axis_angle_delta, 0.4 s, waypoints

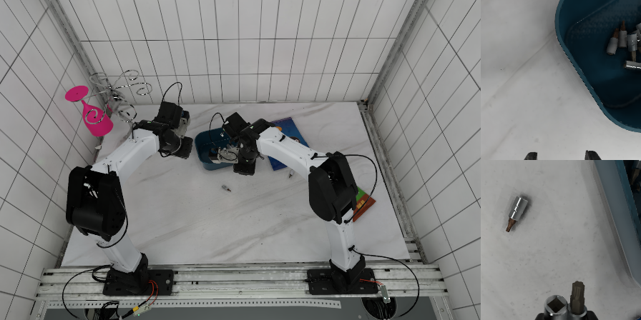R 344 -5 103, 18 16 -97, 98 -13 16, 21. L 403 195 130, 43 -11 -89, -25 -97 0, 28. Camera -175 -3 909, 57 0 -82, 0 -100 -1

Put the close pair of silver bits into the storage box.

right position: 10.1 2.1 1.7; rotation: 0.37 -0.06 -0.93 34.8; gripper: 0.0
left position: 0.0 0.0 0.0; rotation: 0.23 -0.97 0.03 0.1
